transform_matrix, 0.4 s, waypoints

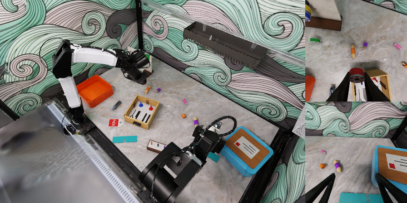R 381 -288 114, 91 13 -39, 13 -99 -4, 95. L 381 179 142, 48 5 -88, 24 -97 8, 34. Camera -96 -360 821, 46 44 -77, 69 -72 0
right matrix: 0.389 0.129 0.912 0.381 0.016 -0.991 0.133 -0.288 0.921 -0.037 -0.388 0.114; gripper: 0.095
left matrix: 0.844 0.238 0.481 0.381 0.246 -0.968 0.046 0.179 0.477 0.080 -0.875 0.142; gripper: 0.034

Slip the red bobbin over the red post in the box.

right matrix: 0.389 0.129 0.912 0.381 0.016 -0.991 0.133 -0.288 0.921 -0.037 -0.387 0.114
left matrix: 0.940 0.340 -0.026 0.339 0.338 -0.940 -0.050 0.089 -0.042 0.038 -0.998 0.126; gripper: 0.028
